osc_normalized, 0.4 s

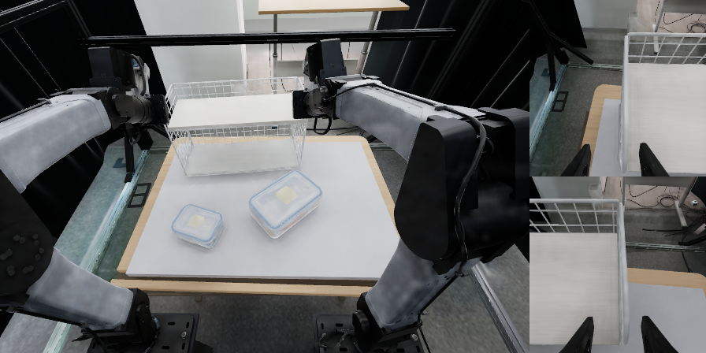R 499 -134 236, 80 8 -60, 9 -100 -1, 43. L 467 265 245, 81 9 -58, 11 -99 0, 43. Camera -55 -34 585, 65 2 -76, 1 -100 -2

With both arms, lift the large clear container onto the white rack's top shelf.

[-0.180, -0.054, -0.013, 0.030, 0.003, 0.127, 0.33, -0.241, -0.128, -0.005, -0.042, -0.014, 0.013, 0.29]
